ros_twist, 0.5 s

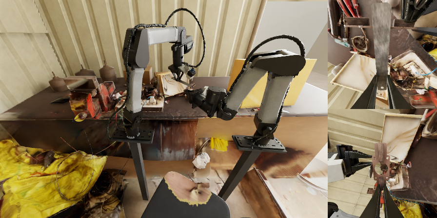R 199 35 168, 82 57 3, 15 -16 -98, 8. L 292 87 209, 20 -7 -98, -71 68 -19, 21. Camera -433 109 491, 81 7 -58, 9 -100 0

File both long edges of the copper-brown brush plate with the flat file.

right_twist: {linear: {x: -0.001, y: -0.001, z: -0.002}, angular: {x: -0.01, y: 0.00, z: 0.01}}
right_gripper: {position: 0.000}
left_twist: {linear: {x: -0.057, y: -0.062, z: -0.003}, angular: {x: 0.00, y: 0.00, z: 0.00}}
left_gripper: {position: 0.000}
